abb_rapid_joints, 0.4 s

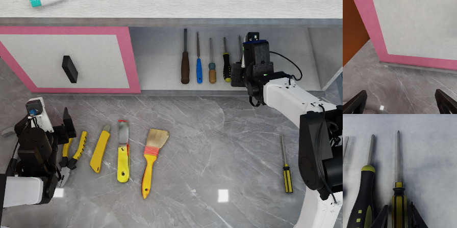R joints 12 117 77 -8 9 10, 518 -220 61, 66 -1 -75, -3 -100 -1, 32. L joints -1 90 15 58 -13 -2, 361 339 84, 92 22 -34, 20 -98 -8, 96. Camera -1 -9 879, 42 1 -91, 0 -100 -1
T_ROB_R: MoveAbsJ [11.9,116.8,77.1,-8.1,8.7,10.2], vmax, fine, tool0;
T_ROB_R: g_MoveTo 31.7;
T_ROB_L: MoveAbsJ [-1.1,90.1,14.6,57.8,-13.1,-1.6], vmax, fine, tool0;
T_ROB_L: g_MoveTo 95.6;

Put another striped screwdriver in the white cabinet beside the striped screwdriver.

T_ROB_R: MoveAbsJ [13.0,103.7,69.1,-6.5,9.5,10.9], vmax, fine, tool0;
T_ROB_R: g_MoveTo 32.4;
